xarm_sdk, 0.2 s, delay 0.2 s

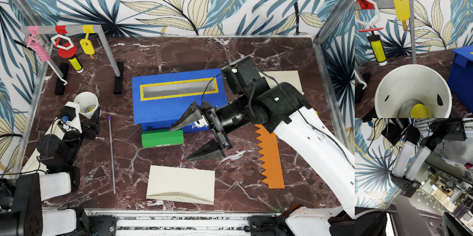R 172 -2 343, -41 88 -24, -66 -46 -59, 77. L 349 297 148, 97 -23 -9, -23 -97 -7, 65. Camera 3 1 867, 40 2 -92, 0 -100 -2
right.set_servo_cartesian([171.8, -1.7, 343.1, -111.8, 50.2, 7.7])
right.set_gripper_position(690)
left.set_servo_cartesian([349.1, 297.0, 148.0, -144.2, -83.3, -49.1])
left.set_gripper_position(580)

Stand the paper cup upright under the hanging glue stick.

right.set_gripper_position(692)
left.set_servo_cartesian([419.8, 361.9, 79.3, -180.9, -74.4, 1.4])
left.set_gripper_position(489)
